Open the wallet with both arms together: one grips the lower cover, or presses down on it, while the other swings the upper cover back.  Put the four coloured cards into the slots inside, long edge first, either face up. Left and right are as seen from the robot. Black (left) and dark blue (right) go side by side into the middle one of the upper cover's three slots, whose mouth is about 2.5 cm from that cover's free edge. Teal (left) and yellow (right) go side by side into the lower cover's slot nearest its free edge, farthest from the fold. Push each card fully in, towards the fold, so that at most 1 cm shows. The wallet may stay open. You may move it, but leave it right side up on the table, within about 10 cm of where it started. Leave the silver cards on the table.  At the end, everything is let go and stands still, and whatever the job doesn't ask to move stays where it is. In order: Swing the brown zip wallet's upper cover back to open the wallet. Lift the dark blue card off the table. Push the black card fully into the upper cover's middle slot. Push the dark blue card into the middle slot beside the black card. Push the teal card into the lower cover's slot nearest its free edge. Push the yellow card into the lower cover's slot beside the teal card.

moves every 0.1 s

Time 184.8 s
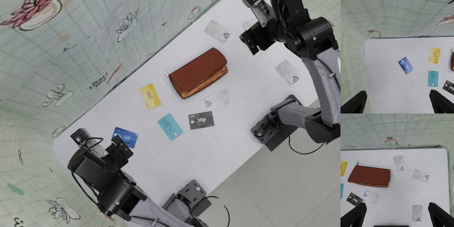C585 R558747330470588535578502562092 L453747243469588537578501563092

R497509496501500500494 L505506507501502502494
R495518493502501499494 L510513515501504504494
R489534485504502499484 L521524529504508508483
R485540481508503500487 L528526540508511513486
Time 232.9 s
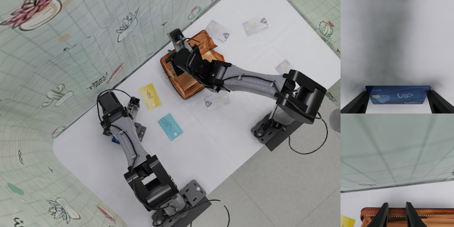C585 R501798329452566558582510556027 L460820256495599484595500469086

R507514491499500497500
R507515490499500496500
R508517488498499495500
R508517488497499494500
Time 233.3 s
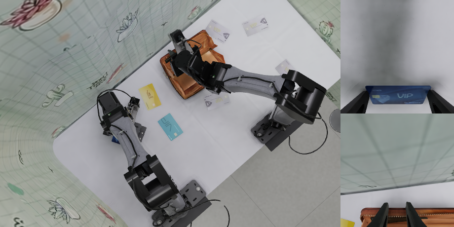C585 R501798329452563560583511555027 L460820256495599484595500469086

R508517489497498494500
R508517488496498494500
R508517488496498494500
R508517488496498493500
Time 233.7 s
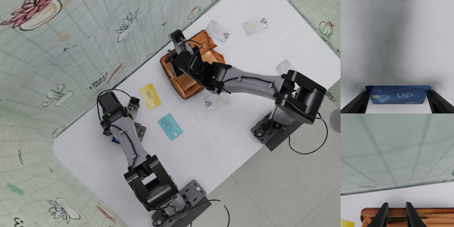C585 R501798329451563561583511555027 L460820256495599484595500469086

R508517488496498493500
R508517489496498493500
R507516490496498494500
R508515490496498494500
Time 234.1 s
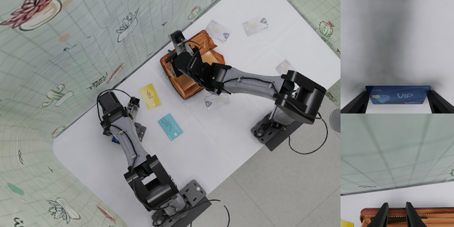C585 R501798329452562562583510554027 L460820256495599484595500469086

R507515491496498494500
R507515491495498494500
R507515491495498494500
R507515491495498494500
R507515491495498494500
R507515492496498494500
R507515492496498494500
R507515492496498494500
R507515492496498494500
R507515492496498494500
R505511494496498494500
R504507496496498494500
R502504498496498494500
R501500500496498495500
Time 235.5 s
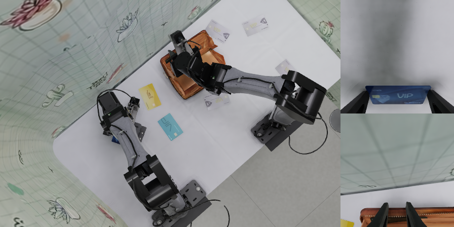C585 R501798329453563561583510554027 L460820256495599484595500469086

R499497502496498495500
R498495503497498496500
R498495504498498497500
R498496505
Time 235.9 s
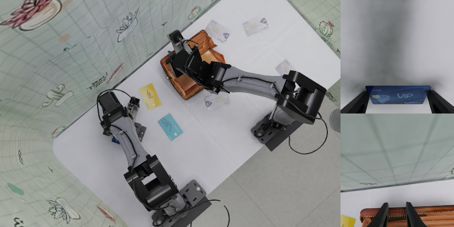C585 R501797328454566559583509555027 L460820256495599484595500469086

R498494506
R499491507
R499489506
R494479511503501503500
